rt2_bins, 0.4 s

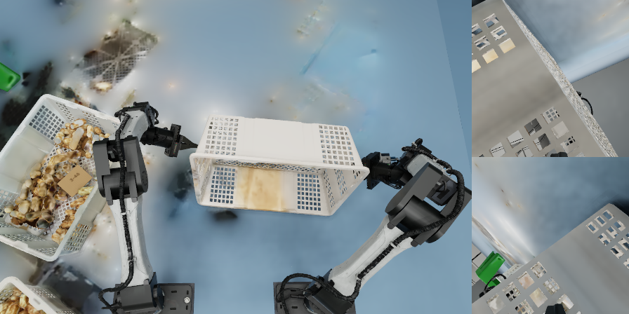R 383 -372 154, 41 64 -65, -73 -19 -65, 0. L 455 122 156, -4 -87 -49, 88 -26 39, 0. Camera 67 4 1059, 36 -1 -93, -1 -100 1

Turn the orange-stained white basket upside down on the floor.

0 128 129 129 129 129 128 255 128 128 128 128 128 128 255
